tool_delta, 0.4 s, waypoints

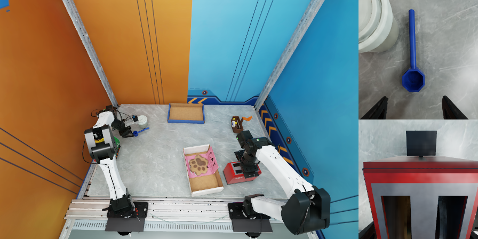R 336 766 301, 12 99 1, 14 -1 -99, 91. L -333 826 577, 38 90 20, 48 0 -88, 66. Camera 882, 0 77 64, 100 0 0

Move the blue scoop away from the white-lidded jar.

R511491434503499487501 L505497539502500498499
